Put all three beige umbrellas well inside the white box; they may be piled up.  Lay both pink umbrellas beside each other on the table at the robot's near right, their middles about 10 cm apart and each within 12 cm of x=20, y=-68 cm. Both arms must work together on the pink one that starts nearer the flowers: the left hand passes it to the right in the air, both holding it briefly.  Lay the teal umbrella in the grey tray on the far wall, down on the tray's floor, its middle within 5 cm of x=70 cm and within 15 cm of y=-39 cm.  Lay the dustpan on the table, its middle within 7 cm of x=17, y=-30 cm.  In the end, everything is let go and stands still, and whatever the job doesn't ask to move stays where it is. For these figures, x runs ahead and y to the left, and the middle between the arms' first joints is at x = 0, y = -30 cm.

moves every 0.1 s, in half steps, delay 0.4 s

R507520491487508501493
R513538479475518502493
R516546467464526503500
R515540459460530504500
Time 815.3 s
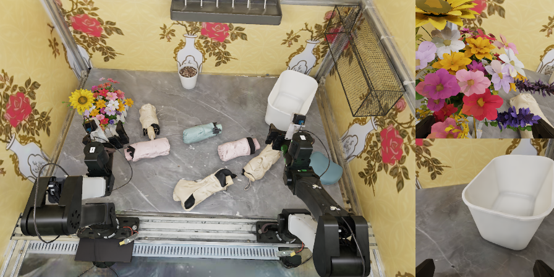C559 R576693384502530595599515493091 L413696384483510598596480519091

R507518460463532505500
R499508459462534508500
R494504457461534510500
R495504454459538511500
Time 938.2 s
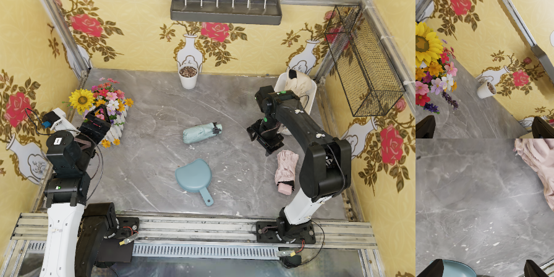C559 R553703366493600498555502417075 L421657367501515599564424511092

R420486566494536511500
R421490563493536509500
R426492561491536508500
R429500557494526507500
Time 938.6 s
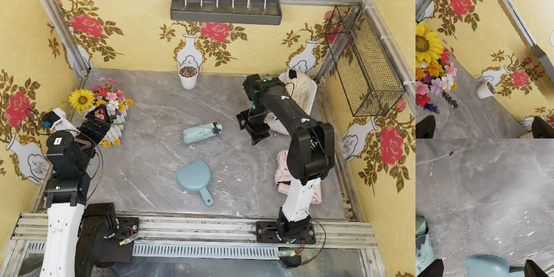C559 R542703378489599497542502409075 L421657367501515599564424511092

R436506549498516505500
R445508539502508504500
R452506536502506506500
R459502531504504505500
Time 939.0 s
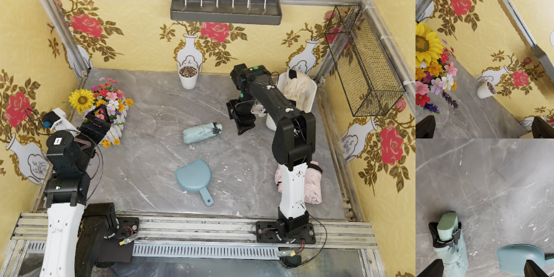C559 R531703389485599496527500404075 L421657367501515599564424511092

R467500525
R472504516
R474508511501500502500
R474512511
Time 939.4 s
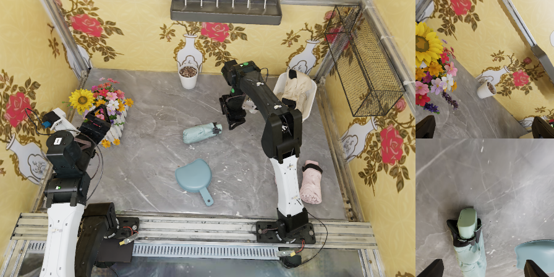C559 R525705395484599496523500403075 L421657367501515599564424511092

R473512514
R475512513501500502500
R474510516
R475506513
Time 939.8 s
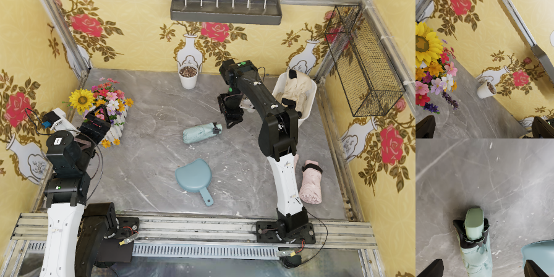C559 R523707397484599496522500402075 L421657367501515599564424511092

R478502510
R479498507
R480496509
R482498508
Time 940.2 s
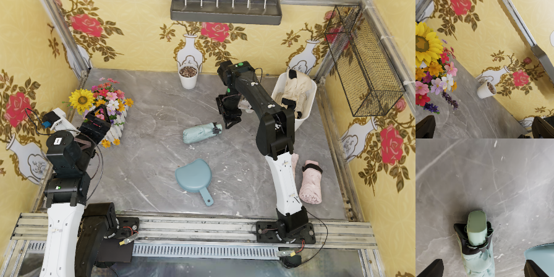C559 R522709398484599495522499402075 L421657367501515599564424511092

R482498508
R482498508
R482498508
R482498508
R482498508
R482498508
R483498507
R483498507
R485498506
R485498506
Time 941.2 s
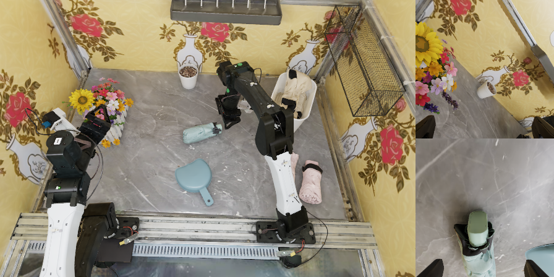C559 R522710399484599495522499402075 L421657367501515599564424511092

R485498506
R485498506
R485498506
R485498506
R485498506
R487498506
R492498506
R494500507
R496500506
R495500504
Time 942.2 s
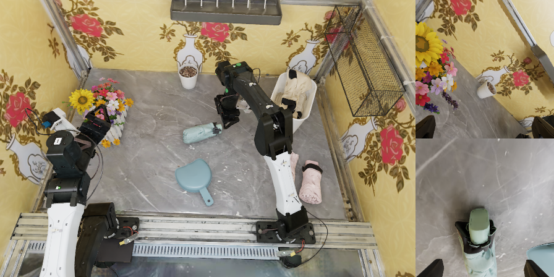C559 R520709399484599495522499402075 L421657367501515599564424511092

R495500504
R489512516509498505500
R482526528517496508500
R479546527517496508500
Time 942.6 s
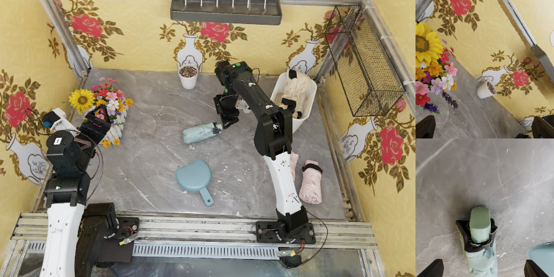C559 R520709399484599496522499402075 L421657367501515599564424511092

R477546527517496508500
R479538518514496507500
R485536506509496505500
R490536498501496502500
R492530497498498501500
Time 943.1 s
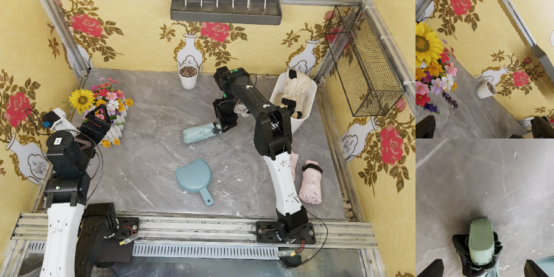C559 R519718399484599495522499403075 L421657367501515599564424511092

R493516503
R494516501
R496512500501498502460
R496508502501498502460
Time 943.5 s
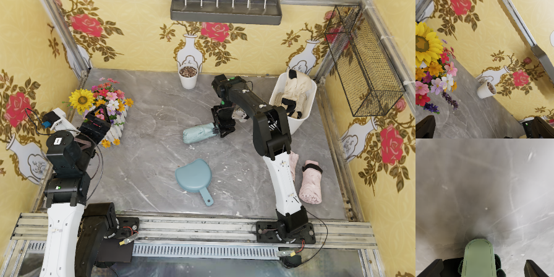C559 R518726399484599495523499403075 L421657367501515599564424511092

R497506499500498500460
R497506499500498500460
R497506499500498500460
R497506499500498500460
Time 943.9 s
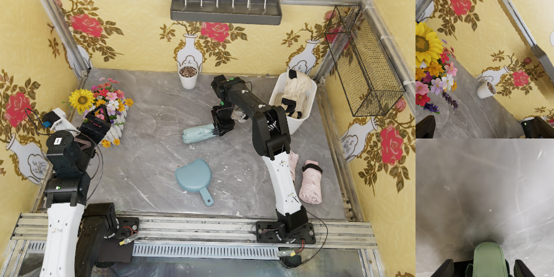C559 R518727399484599495524499403051 L421657367501515599564424511092

R497488512513500501490
R496470526526502500490
R504430533540504502490
R510392539553506501490
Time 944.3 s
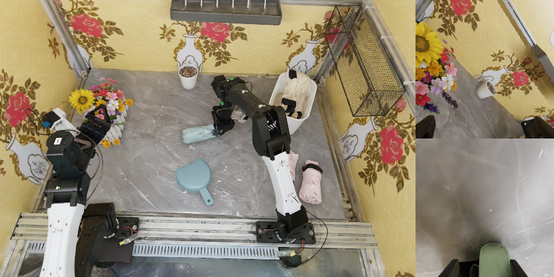C559 R518727399483599495524499403046 L421657367501515599564424511092

R522356551563508503490
R513366551553506507490
R514356557558506512490
R520358557558506512490
R532350558561508510490
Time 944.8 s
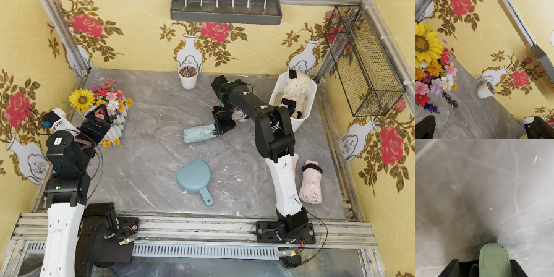C559 R519724400486599506524509403046 L421657367501515599564424511092

R540330566568508512490
R531358561558506512490
R532354563559506511490
R532352563561506510490
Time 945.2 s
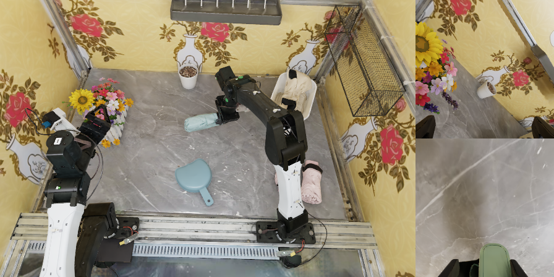C559 R521709404484595526522529407046 L421657367501515599564424511092

R537338565568506510490
R532354554559504511490
R534338557564506511490
R536328558568506512490
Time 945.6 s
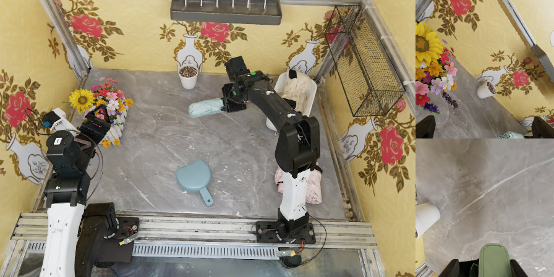C559 R526694411483587545518548414046 L421657367501515599564424511092

R528354549559504509490
R535336550566506511490
R526360539555504511490
R532340543564506511490
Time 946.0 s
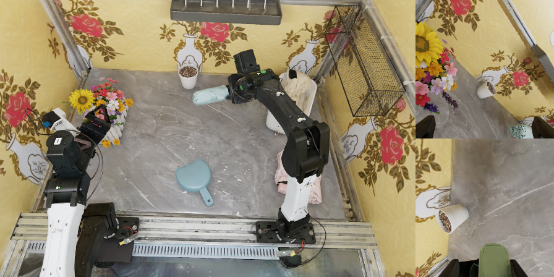C559 R530682417482578561516563424046 L421657367501515599564424511092

R526356535555506511490
R535332539564506511490
R529346531557506510490
R524360525550504511490
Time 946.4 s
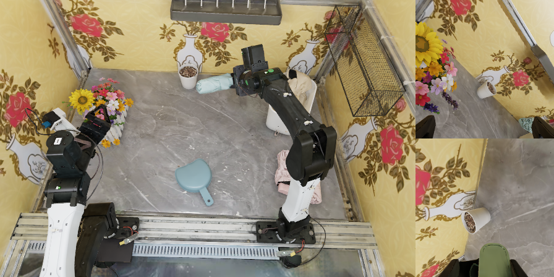C559 R533672422482567572514574434046 L421657367501515599564424511092

R530336528559506511490
R524346525555504511490
R521352519552504510490
R532324523562504512490
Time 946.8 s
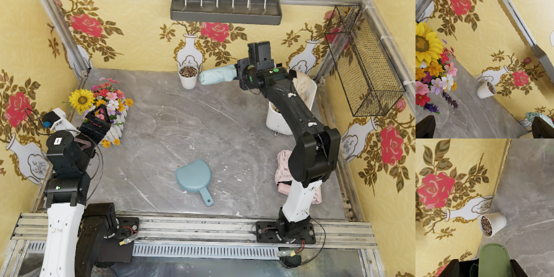C559 R536665426482559579512581443046 L421657367501515599564424511092

R528330518559504511490
R526336515555504511490
R518350505550502511490
R525320513562504512490
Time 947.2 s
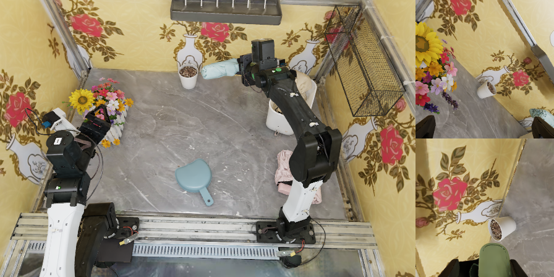C559 R538662429483553583511585448046 L421657367501515599564424511092

R524322511559504511490
R523330507558504512490
R520342500550502511490
R516352497546502510490
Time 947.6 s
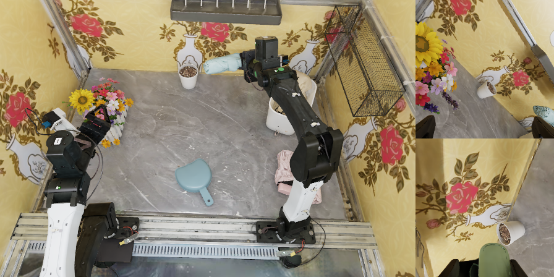C559 R540658431483547587510588454046 L421657367501515599564424511092

R515358495545502509490
R528320505559504511490
R528320505559504511490
R528324503558504512490
